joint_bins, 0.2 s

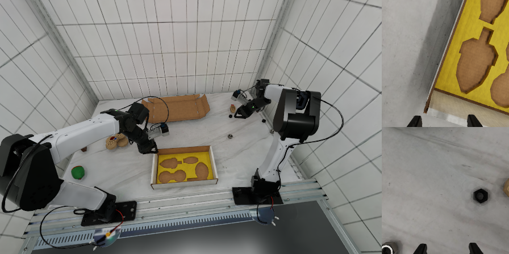R joints -10 106 80 -47 -28 -52, 411 -333 93, 37 40 -84, 67 -74 -6, 37. L joints -29 80 57 -51 17 40, 227 123 102, 8 -37 -92, -95 -32 5, 39. Camera -164 -1 675, 66 -7 -75, -11 -99 0

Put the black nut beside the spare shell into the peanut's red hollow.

129 133 132 132 133 137 105 145 130 132 121 128 133 105
